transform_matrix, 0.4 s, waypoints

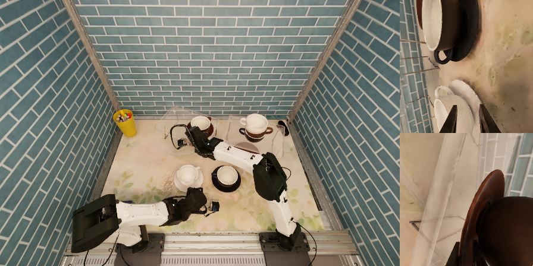R 457 48 155, 81 4 -59, 59 2 81, 18. L 195 49 75, 69 -38 -62, -62 13 -77, 26. Camera -132 57 892, 65 -1 -76, -1 -100 0
right matrix: -0.045 0.586 0.809 0.457 0.999 0.024 0.038 0.048 0.003 0.810 -0.587 0.155; gripper: 0.018
left matrix: -0.374 -0.622 0.688 0.195 -0.916 0.131 -0.379 0.049 0.145 -0.772 -0.619 0.075; gripper: 0.026

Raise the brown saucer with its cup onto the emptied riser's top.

right matrix: -0.055 0.761 0.646 0.445 0.997 0.076 -0.005 0.040 -0.053 0.644 -0.763 0.125
left matrix: -0.463 -0.430 0.775 0.189 -0.882 0.139 -0.450 -0.005 0.086 -0.892 -0.444 0.061
